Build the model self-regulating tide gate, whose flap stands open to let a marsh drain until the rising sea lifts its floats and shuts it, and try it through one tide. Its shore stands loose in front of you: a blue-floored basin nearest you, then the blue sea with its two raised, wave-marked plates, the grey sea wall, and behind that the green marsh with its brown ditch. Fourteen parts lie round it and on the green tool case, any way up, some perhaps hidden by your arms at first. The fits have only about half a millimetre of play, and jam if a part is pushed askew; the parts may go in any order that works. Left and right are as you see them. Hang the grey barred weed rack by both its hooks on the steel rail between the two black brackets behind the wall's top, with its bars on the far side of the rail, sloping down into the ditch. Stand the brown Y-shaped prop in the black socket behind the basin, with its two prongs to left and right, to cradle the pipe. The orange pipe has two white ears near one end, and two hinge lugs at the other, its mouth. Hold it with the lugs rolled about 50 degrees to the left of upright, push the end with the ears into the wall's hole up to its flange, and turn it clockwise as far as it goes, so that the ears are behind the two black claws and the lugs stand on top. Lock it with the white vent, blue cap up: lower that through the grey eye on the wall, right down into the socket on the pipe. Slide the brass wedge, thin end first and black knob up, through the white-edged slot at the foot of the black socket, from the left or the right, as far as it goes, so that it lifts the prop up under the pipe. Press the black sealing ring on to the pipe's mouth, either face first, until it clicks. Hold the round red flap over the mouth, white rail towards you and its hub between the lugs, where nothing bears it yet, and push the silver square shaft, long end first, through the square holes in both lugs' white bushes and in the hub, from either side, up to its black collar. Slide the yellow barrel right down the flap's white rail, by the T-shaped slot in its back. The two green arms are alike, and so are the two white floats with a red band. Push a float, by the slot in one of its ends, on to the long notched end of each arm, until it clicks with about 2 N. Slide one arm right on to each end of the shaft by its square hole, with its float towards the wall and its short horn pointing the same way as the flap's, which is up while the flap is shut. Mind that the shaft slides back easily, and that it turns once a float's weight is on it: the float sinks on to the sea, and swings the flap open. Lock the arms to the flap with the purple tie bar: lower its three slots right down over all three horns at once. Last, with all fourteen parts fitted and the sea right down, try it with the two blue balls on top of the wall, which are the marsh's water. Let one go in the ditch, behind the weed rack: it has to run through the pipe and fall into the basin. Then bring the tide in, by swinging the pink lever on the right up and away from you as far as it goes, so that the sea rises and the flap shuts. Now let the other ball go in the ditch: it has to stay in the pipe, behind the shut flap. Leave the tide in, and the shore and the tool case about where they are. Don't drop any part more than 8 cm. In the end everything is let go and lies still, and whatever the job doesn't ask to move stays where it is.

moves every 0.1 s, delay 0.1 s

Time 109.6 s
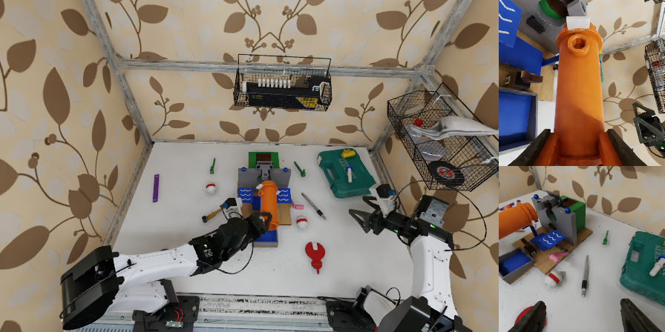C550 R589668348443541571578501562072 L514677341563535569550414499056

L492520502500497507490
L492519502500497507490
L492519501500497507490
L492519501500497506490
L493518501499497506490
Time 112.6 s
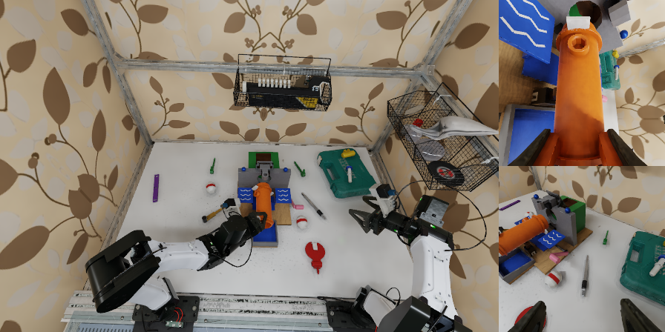C550 R589668348443541571578501562072 L511691350558540571556417500056

L505493518
L505494515
L504494512
L504494509
L504494507
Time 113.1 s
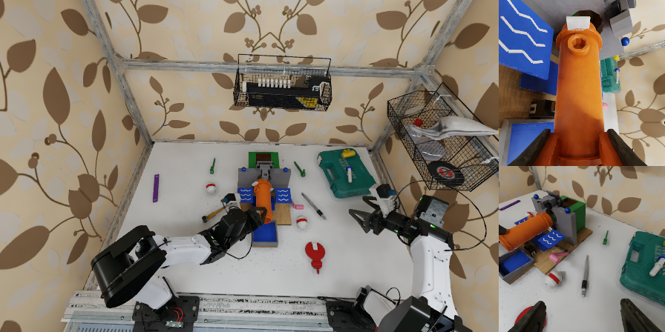C550 R589668348443541571578501562072 L511692355558540571556417500056

L504494506
L504494506
L504494506
L504494506
L504493505
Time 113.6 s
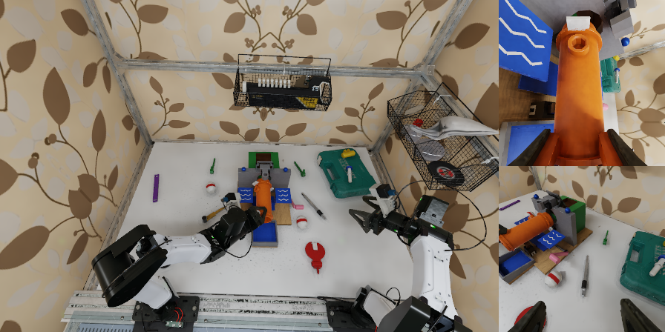C550 R589668348443541571578501562072 L511692355558540571556417500056

L503494503
L503494501
L502497500
L501497500
L501497500
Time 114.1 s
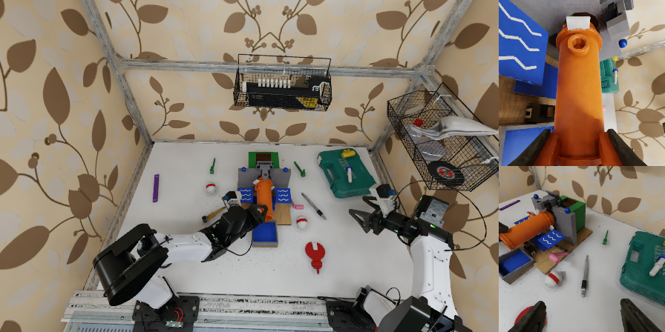C550 R589668348443541571578501562072 L512691356559539571555417500056

L501497500
L501498500
hold
hold
L500498502
L500497503
L500497503
L499499502
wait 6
L500501501
L500501502
L500501504
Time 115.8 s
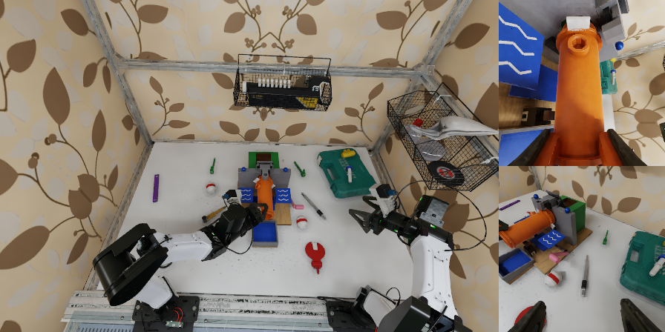C550 R589668348443541571578501562072 L512689357559538571555416499056

L500501506
L501501506
L501500506
L501500504
L501499503
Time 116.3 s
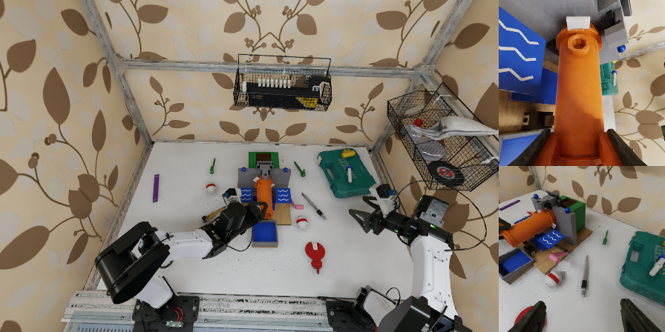C550 R589668348443541571578501562072 L512690359559539571555416499056

L501500502
L501499502
hold
hold
hold
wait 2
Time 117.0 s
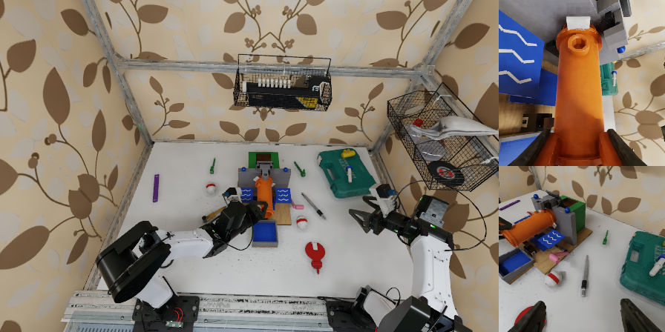C550 R589668348443541571578501562072 L512690359559538571555416499056

hold
L500500502
L500500505
L500500507
L500499509
L499500507
L499500505
L499500503
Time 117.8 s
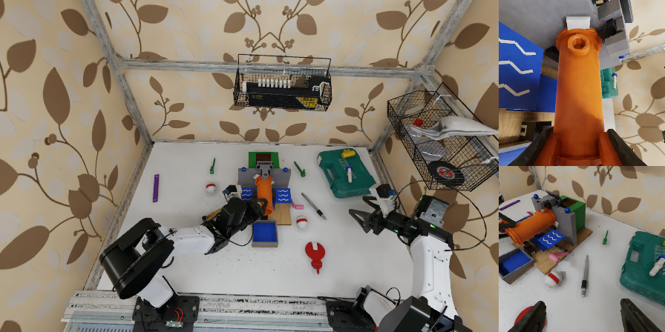C550 R589668348443541571578501562072 L512690362559539571555416500056

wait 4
L500501499500500501490
L501502498500500503490
L501502498499500505490
L501502498499499507490
L501502498499499508490
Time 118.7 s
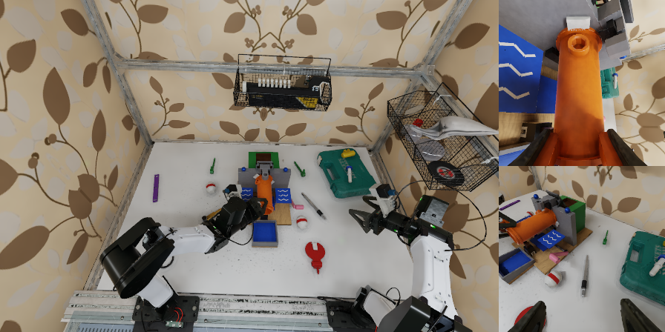C550 R589668348443541571578501562072 L512690363559539571556417499056

L500502498499500509490
L499502498499500510490
L500502498499500511490
L500502498499500511490
L499502498500500511490
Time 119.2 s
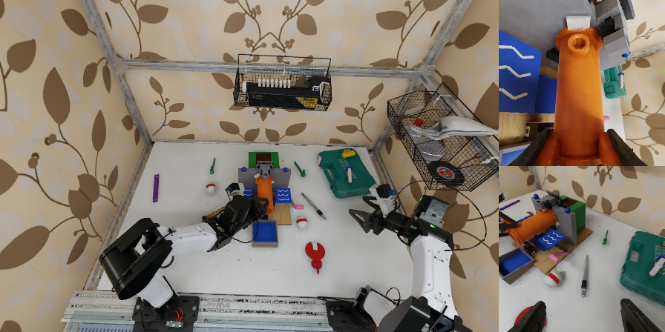C550 R589668348443541571578501562072 L513690363555544571562422500056

L499502498500500511490
L499502498500500511490
L499502498499500512490
L499502498499500512490
L499502498500500512490
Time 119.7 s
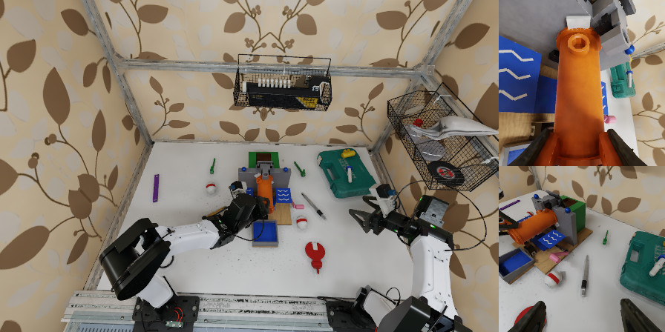C550 R589668348443541571578501562072 L513689363550549571570429500056

L499502498500500512490
L499502498500500512490
L498502498500499512490
L498502498500499512490
L498502498500499512490
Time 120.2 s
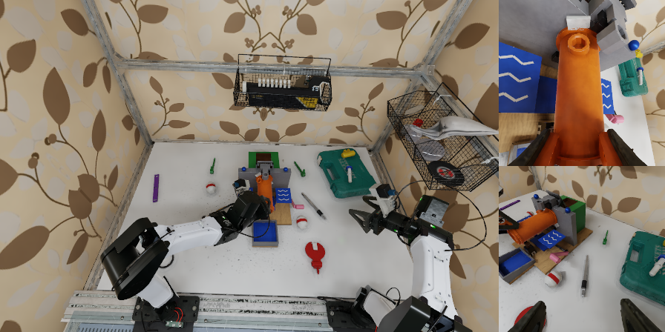C550 R589668348443541571578501562072 L513689363545555571578437500056

L498502499500499512490
L498502499500499512490
L498502499500499512490
L498502498500499513490
L498502498500500513490
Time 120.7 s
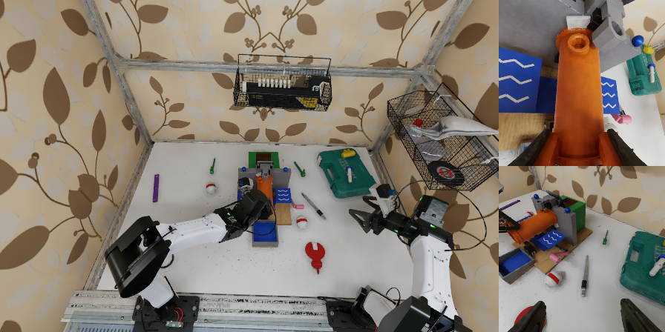C550 R589668348443541571578501562072 L514688363538559571584446500056

L498502498500500513490
L498502498500500513490
L498502498500500513490
L498502498500500513490
L498502497500500513490
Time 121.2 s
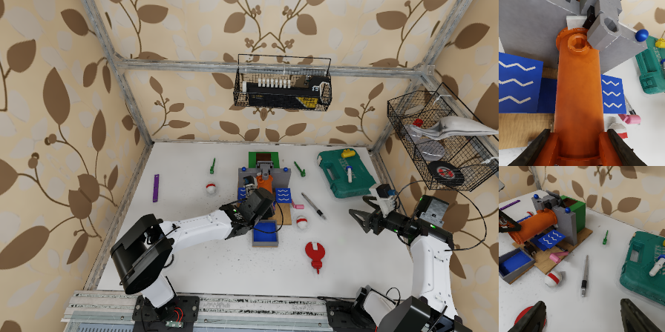C550 R589668348443541571578501562072 L514688363531564571590457500056

L498502498500500513490
L498503498500500514490
L498503498501500514490
L498503498501500514490
L498502497500500514490
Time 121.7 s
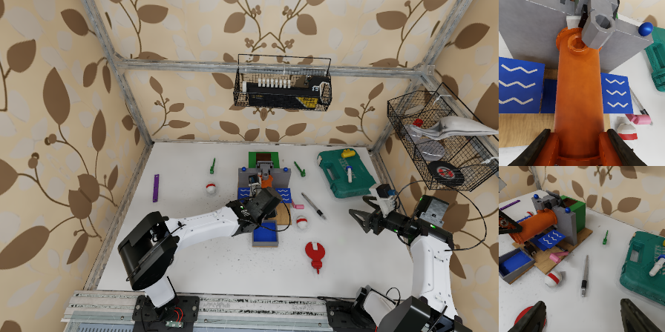C550 R589668348443541571578501562072 L515688363523567571595468500056

L498502497500500514490
L498502497500500514490
L498502498500500514490
L497502498500500514490
L497502498500500514490
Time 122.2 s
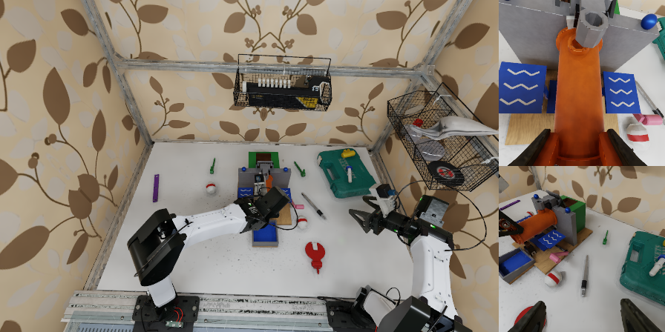C550 R590668348443541571578501562072 L516688363514569571598480500056

L498502497500501514490
L498502497500501514490
L498503497501500514490
L498503498501500514490
L498502498501500514490
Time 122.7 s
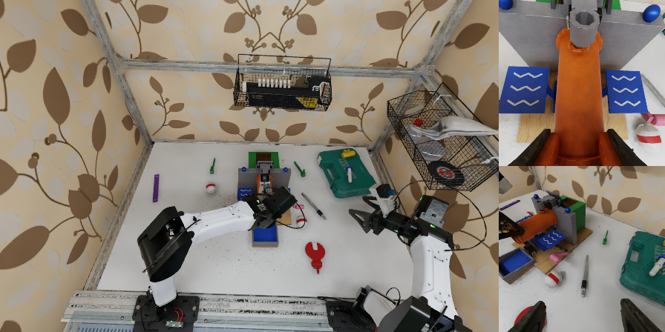C550 R590668348443541571578501562072 L516687363505571571600492500056

L498502498500501513490
L499502498500501510490
L500501499501501508490
L500502498501501507490
L500502498501501506490
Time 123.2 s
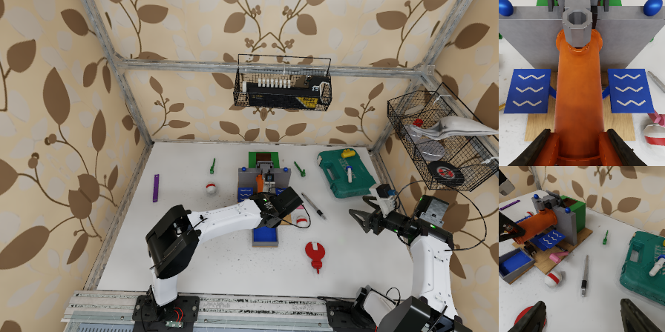C550 R590668348443541571578501562072 L517687363499571571600501500056

L499502499501501506490
L499502499501501506490
L499502499501501506490
L499502499501501506490
L499502499501502505490
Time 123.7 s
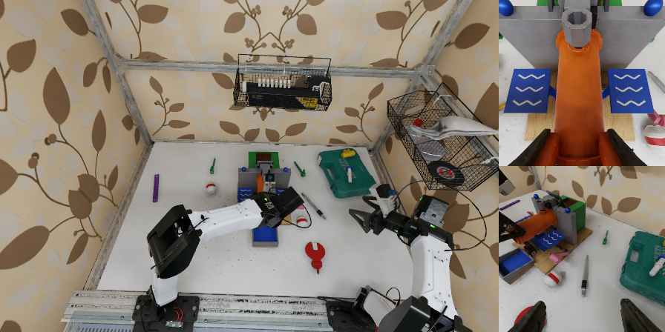C550 R590668348443541571578501562072 L517687363499571570600501501056

L499502499501502506490
L499502498501502506490
L499502498501502505490
L499502499501502505490
L498502499501502505490
L498502499501502505490
R498501497494504498500 L499502499501502505514
R497502495488508497500 L499502499501501504505
R499500499482516494500 L498501500501501503514
R501499503476523492500 L492506497498498503507
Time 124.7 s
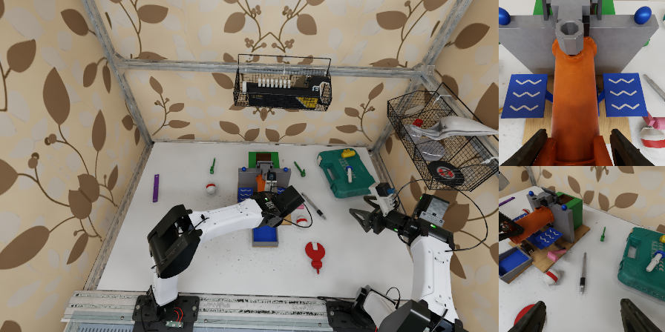C550 R590667348447546572581501559072 L518686364500569572600501499065

R513507521473529492486 L493506493497498502506
R525515537472535492486 L492506487496498503500
R536529549473537494480 L491502482495498503500
R541538554476537494487 L490497478495497503500
R544540554482536493494 L489491473495497503500
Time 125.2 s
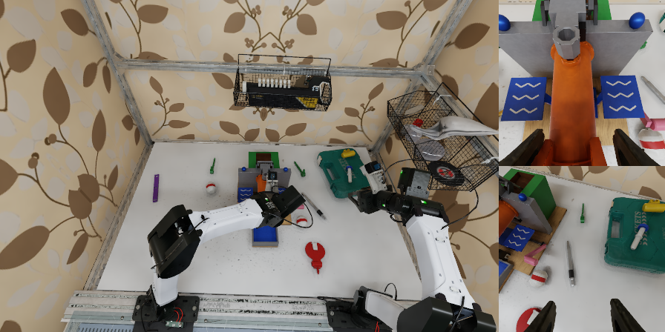C550 R592669360472571565594507533050 L519685364500568573600501498071

R543530555489534492500 L489487470495497502500
R541527558495532492500 L489484468495497501500
R540529560497530493500 L489481467496497500500
R529530557500524494500 L488480469494499500500
R520528556502519496500 L487480470493501501500
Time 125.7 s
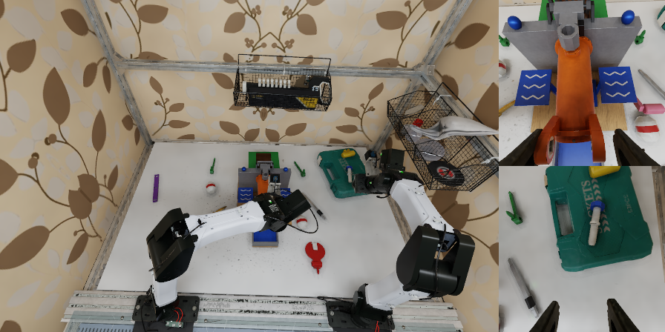C550 R607685381500584554600503495047 L519680358499569573600504498071

R507519544504512497500 L481482478489503500500
R499511535505507498500 L474485483486504501500
R498503521504504498500 L465492489483505502500
R498499513504503498500 L459498492482506503500
R500499508503502498500 L458505492482507503500
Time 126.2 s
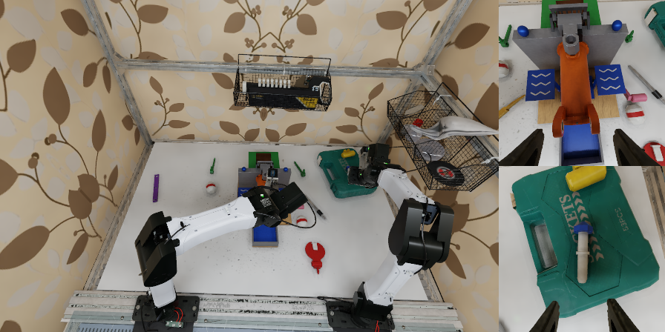C550 R609693394508584554599502484047 L516671356505573568600500492071

R499500505 L461509488482508503500
R498501504 L463514484482509503500
R498502503 L465517483481510503500
R499502503 L465517482482510502500
R500503501 L467516481483511500500
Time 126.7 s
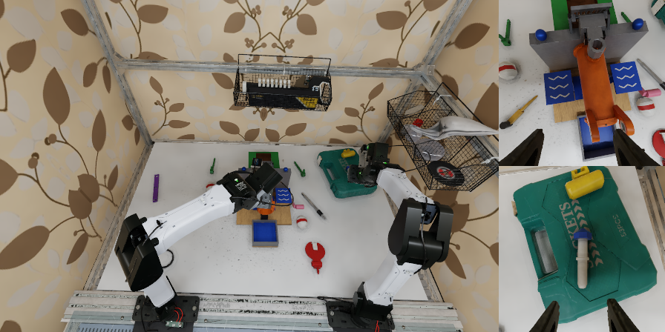C550 R609692395509582556598501483047 L505669360512580558599497484071

R500504500 L468516478484513498500
R500504499 L469514478484515496500
R499504498 L468511477486520492500
R499503498 L468508477488525489500
R499503498 L461505474495530484500
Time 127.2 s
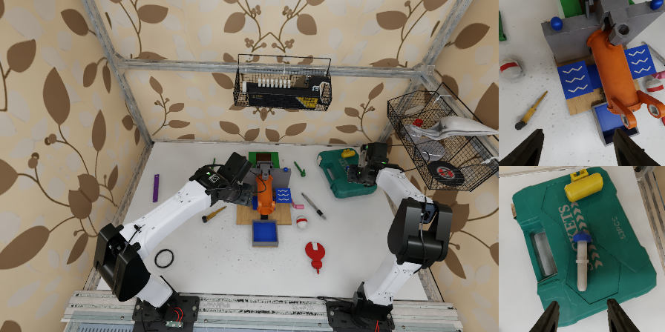C550 R609692396510582557598500482047 L492671361523585547595491470071

R499503498 L459500472501534480500
R500502498 L457497469512534479500
L461491469521535478500
L464490469529531482500
L465488472535527485500
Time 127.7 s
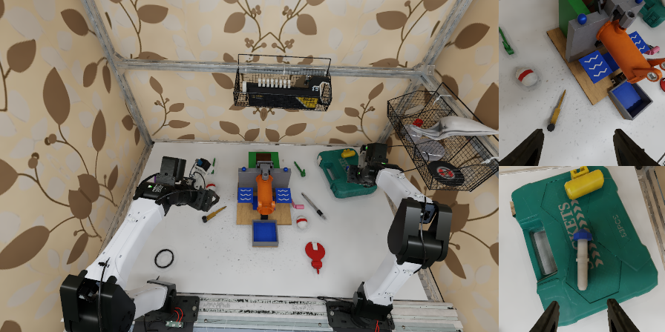C550 R609693396510582556598500482047 L466669359550571549581482444071

L464491476533518490500
L463493480530510492500
L474496484520505493500
L484499486511502493500
L501500487504504492500
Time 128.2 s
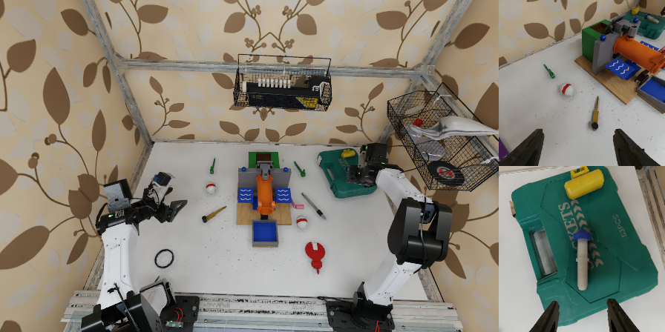C550 R609693395510582556598500482047 L442666356554546570578505437071

L510502487500505491500
L514505486497505490500
L515507486495504489500
L514508486494503489500
L513508486494503489500
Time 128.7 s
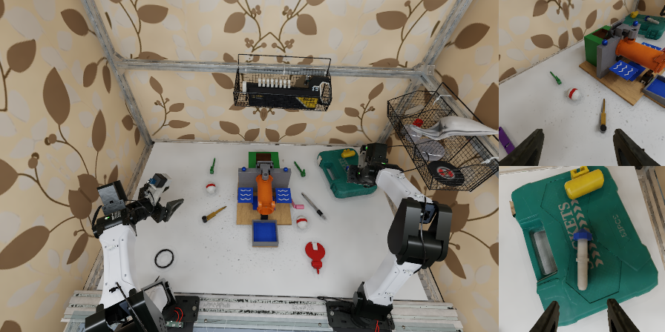C550 R609693395510582556598500482047 L441665356555542572576510436071

L511506488494502490500
L509504491495501492500
L506503494496501494500
L503501497497500496500
hold
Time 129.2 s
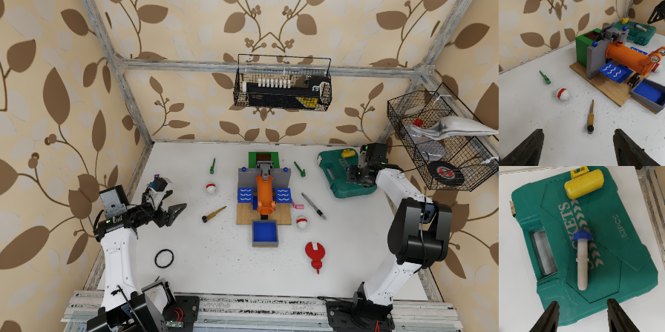C550 R609693395510582556598500482047 L444667353560540569575502433071

hold
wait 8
R500502503501500500500
R500503506
R502510509503500500500
R503516512504501500500
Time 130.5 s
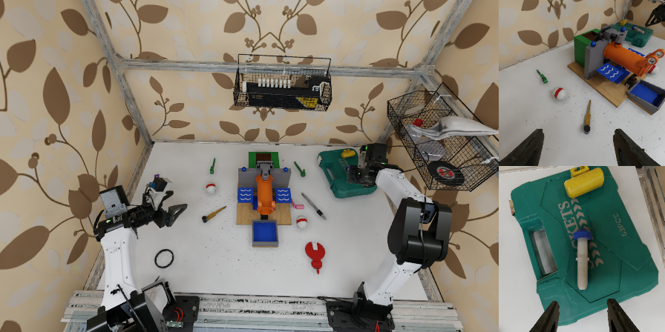C550 R609693395510582556598500482047 L444667353561540568575499434071

R503522515504500500500
R503524517504500500500
R503520519504500500500
R502517519504500500500
R502510517504500500500
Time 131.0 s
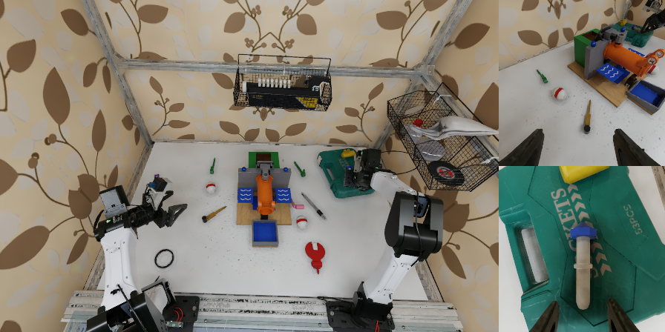C550 R610703398510583555598500482047 L444667353561540568575499434071

R502505514504500500500
R501503510
R501503508
R501503506
R501503506
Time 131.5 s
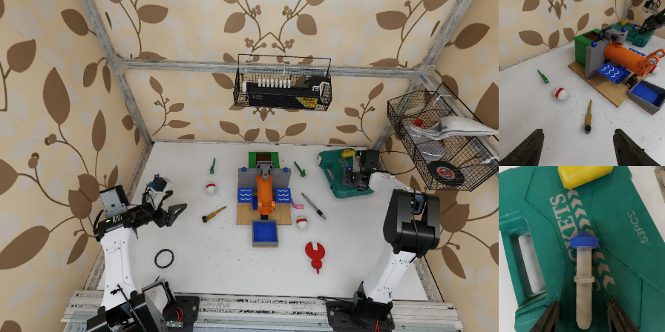C550 R610705401510581558598500482047 L444667353561540568575499434071

R501503505
R501503505
R501503504
R501503502
R500503500
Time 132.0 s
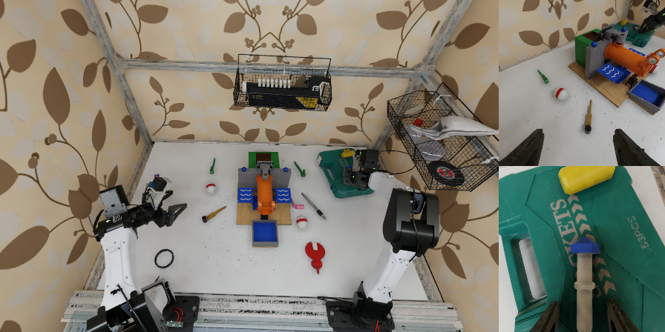C550 R610705402510580559598501482047 L444667353561540568575500434071

R500503498
R500503498
R500503498
R500503498
R500503498
R500503498
R500503498
R500503498
R500503498499500500460
R500503498499500500460
R501503497499500499474
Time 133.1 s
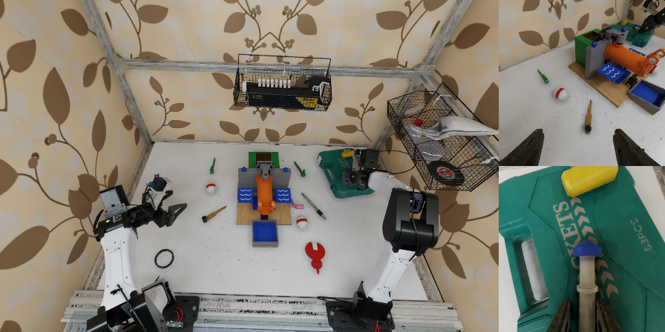C550 R610705403509580559599502483020 L444667353561540568575500434071

R501503497498500499488
R502503497498500499488
R502503497498501499488
R502503497
R501502497
R501502497
R501502497
R501502497
R501502497
R501502498
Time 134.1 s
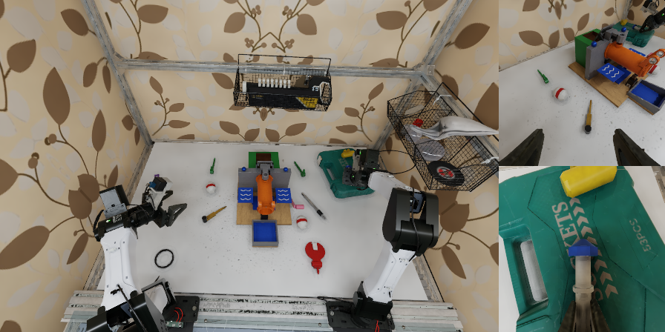C550 R610705403509580559598501482013 L444667353561540568575500434071

R500502498
R499502499
R499502499
R499502499
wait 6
R499499498 L503495501496499498500
R497496497498499501490 L506490501492497496500
R491485495498496502490 L519478506487497493500
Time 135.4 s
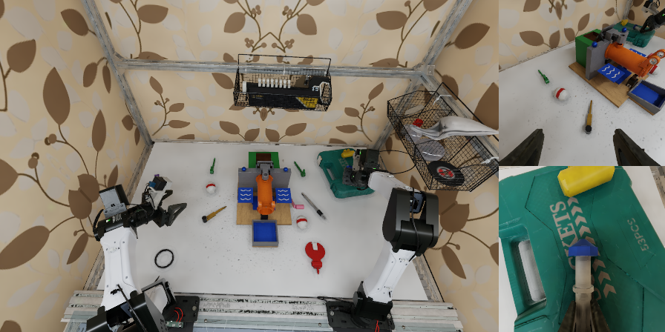C550 R610705403510580559598501482013 L443665354560541569575499434071

R484473494499493503490 L532471509483498490500
R467455490502486505490 L549469511480499488493
R451439486505479508490 L557473512478499487493
R434425480509471511490 L564479511477497487489
R427414480515466514490 L564482512478494488493
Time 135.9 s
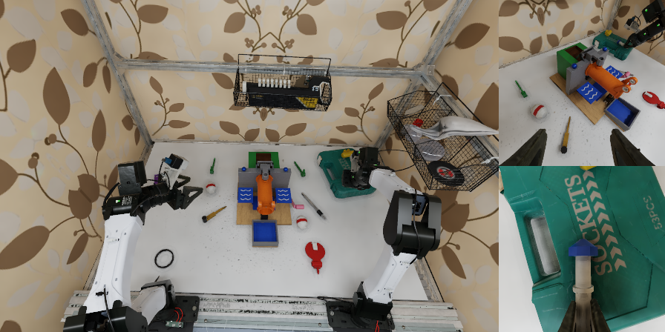C550 R604702395503587549599503490013 L462651358568545558570483430063

R427408477521464517490 L565483512480491487500
R427411471522463518490 L565480513483488487500
R428416464523462518490 L565479513485485484500
R429417461525461519490 L566476514487483483500
R432415458528461519490 L566474514488480479500
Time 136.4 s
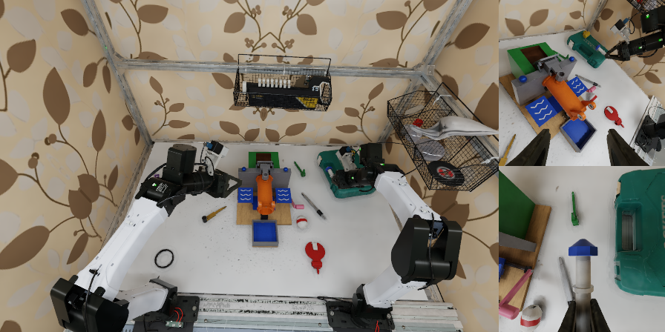C550 R581682382469581550594519527013 L493645358575548546566458438059

R435411457532461520490 L567471515489478476500
R438411460535462518490 L567470516490475471500
R440411462537464517490 L568468518490473467500
R450423472534470514490 L562475522491474468500
R460434481530476512490 L557480524492476470500
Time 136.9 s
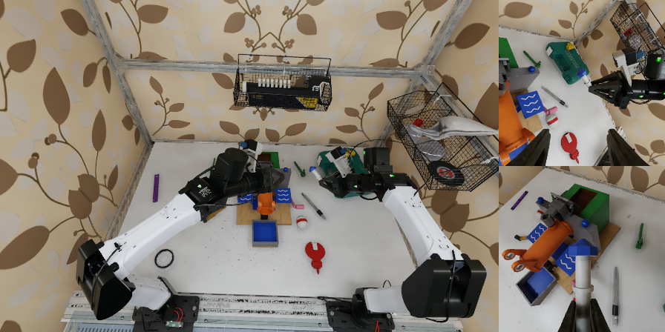C550 R562663367438562547573524564013 L523640357576538552562433459059

R474447491525484509490 L540486523495481478500
R482454496522488508490 L527489520498486484500
R487456498521491507490 L511487514501490489500
R488457498521492506490 L504486509502494492500
R489458499520493506490 L502487505502496494500
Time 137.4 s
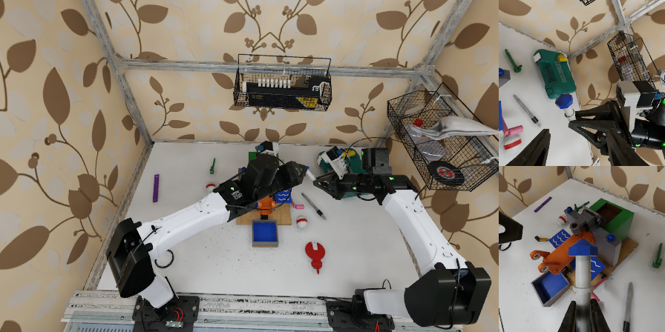C550 R556658364430556544564523573013 L538641363572530562554420475059

R489458499520493506490 L502490503502497496500
R490461499518494506490 L502492502502498497500
R493470501515495505490 L502494502502498498500
R495481504510497503490 L502495501
R498491505506499501490 L502497500
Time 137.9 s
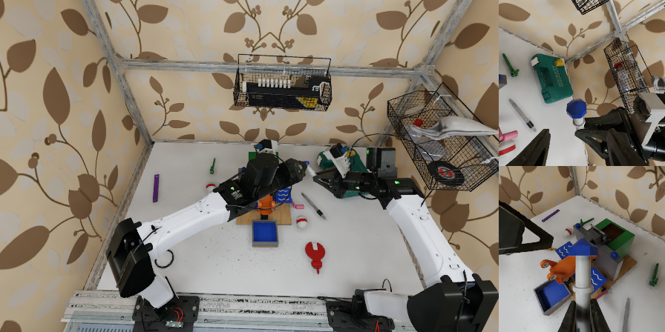C550 R554650363425546547559515579013 L538638364572526565552418475059

R500496504
R501499503
hold
hold
hold
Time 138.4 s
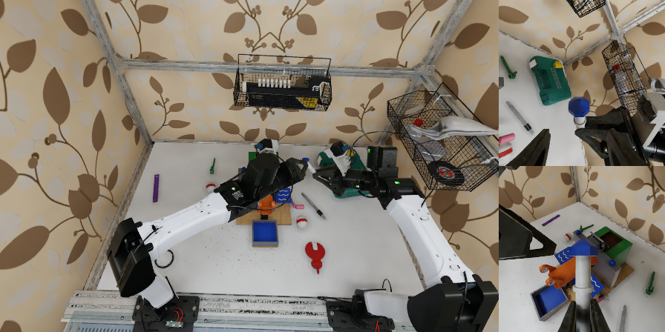C550 R553648364424543548558512581013 L538638364571525565552418475059

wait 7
L504501507500499499500
L508502514500498497500
L514504519500498497500
L517503521500498497500
L514498517501499497500
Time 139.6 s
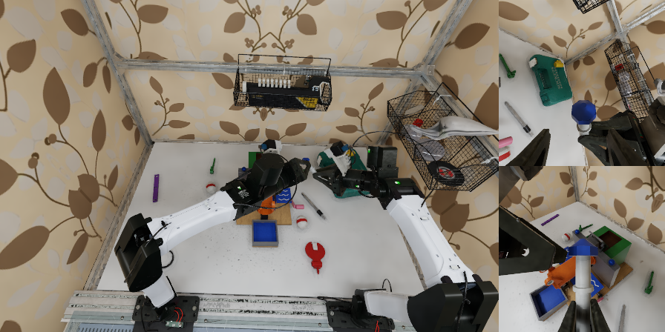C550 R553648364424544549558511580013 L542641367571526565552418476059

L509494513502499497500
L503492508502499498500
L500490506502499498500
L499491504
L498494504
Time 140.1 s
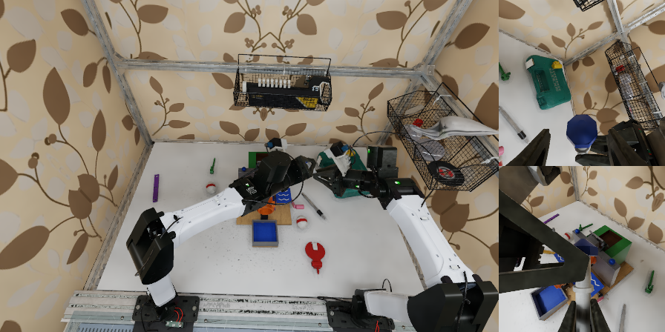C550 R553648364425544549559512580013 L546642370571525565551418476059

L498495504
L498495504
L498495504
L498496504
L499498503
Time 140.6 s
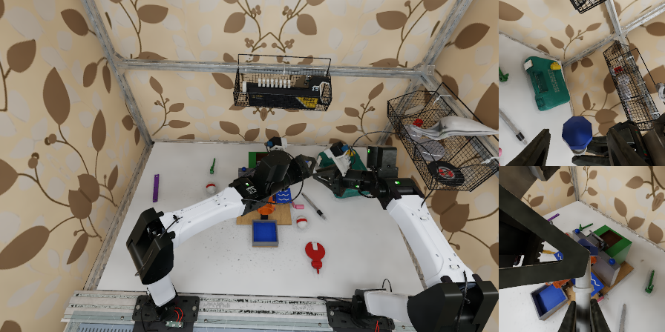C550 R553648364425544549559512580013 L546641370571524566551417476059

hold
hold
hold
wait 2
L499500500500500500460
L500500500500500500460
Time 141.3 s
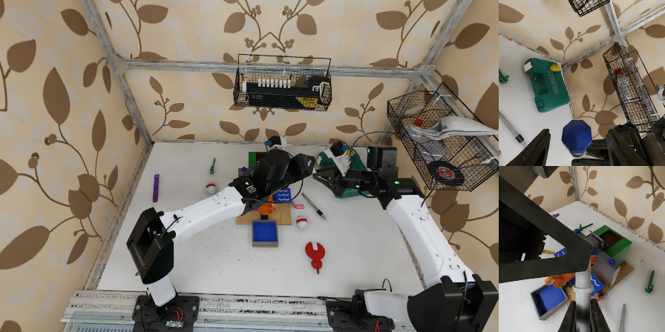C550 R553648364425544549559512580013 L546640371571524566550417476049

L500500500500500500461
L500500499500501500475
L500500499500501500476
L500500499500501500476
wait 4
R500500500500500500514
R500500500500500500507
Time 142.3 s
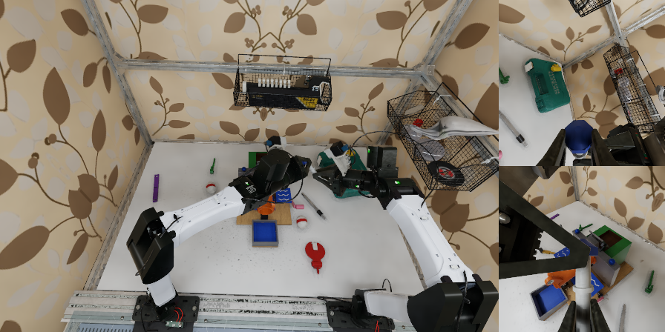C550 R554648364425544549559512580014 L545640371571524566551417476025

hold
hold
hold
hold
hold
R500500500500500500510
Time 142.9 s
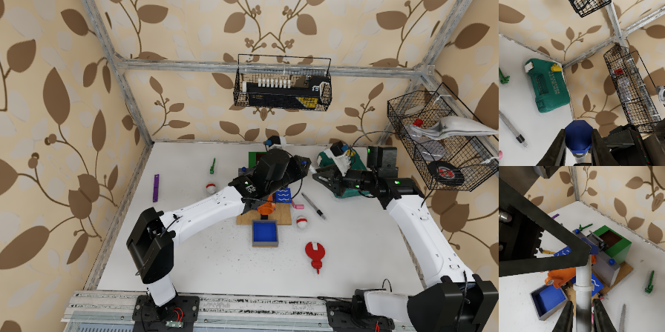C550 R554648364425544549559512580020 L545640371571524566551417476025

R501500500500500500510
R501500499499500500506
R502500498
R505498494499499500500
R508497491
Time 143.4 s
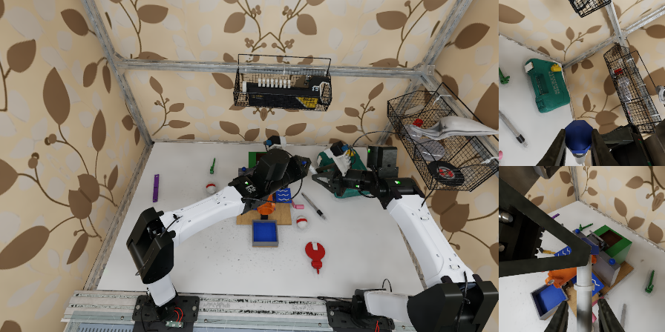C550 R554648364425544548558512580030 L545640371571524566551417476025

R513493488
R516490486
R523487481504499500500
R528486476507500499500
R536497467512502498500 L494501503504496505490
